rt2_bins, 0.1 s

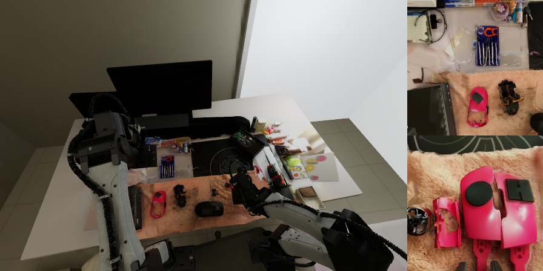R 225 -114 16, 49 1 -87, 1 -100 -1, 19. L 270 258 299, 46 1 -89, 0 -100 -1, 94. Camera -49 63 804, 62 -4 -79, -9 -100 -2

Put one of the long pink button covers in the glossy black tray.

0 128 128 128 128 128 128 201 128 128 128 128 128 128 0
